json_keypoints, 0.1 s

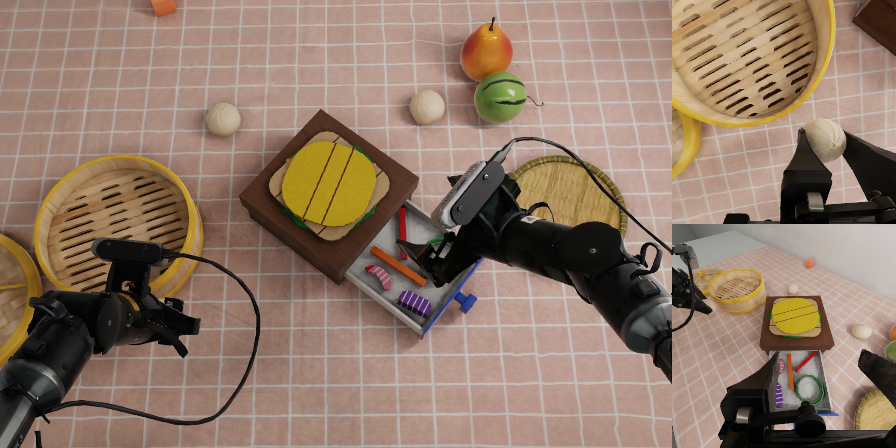R 335 -111 171, 52 58 -63, 74 -67 0, 99. L 253 237 77, 26 -9 -96, -20 -98 4, 41. Camera 16 7 941, 38 0 -93, -5 -100 -2
{"right": {"points": [273.3, -180.8, 246.7, 291.1, -71.5, 171.3, 379.7, -150.9, 171.0]}, "left": {"points": [222.3, 247.6, 192.8, 247.1, 206.8, 78.5, 259.0, 266.4, 76.0]}}

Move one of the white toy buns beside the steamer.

{"right": {"points": [273.2, -180.7, 246.6, 291.0, -71.3, 171.2, 379.9, -151.3, 171.0]}, "left": {"points": [201.7, 269.9, 180.5, 235.0, 234.9, 67.1, 242.5, 290.5, 66.0]}}
